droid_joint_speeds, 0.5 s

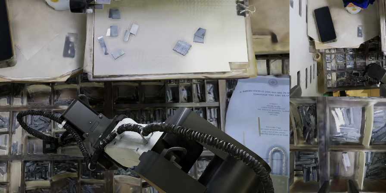R joints 55 124 62 -9 -3 -39, 228 111 -89, 14 28 -95, 99 5 16, 22. L joints 12 76 98 -83 7 10, 275 269 306, 49 -2 -87, -1 -100 2, 94. Camera 50 -1 799, 32 0 -95, 1 -100 0

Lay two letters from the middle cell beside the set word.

[0.00, 0.01, -0.01, 0.04, -0.02, 0.01, 0.76, 0.00, 0.00, 0.00, 0.00, 0.00, 0.00, 0.00]
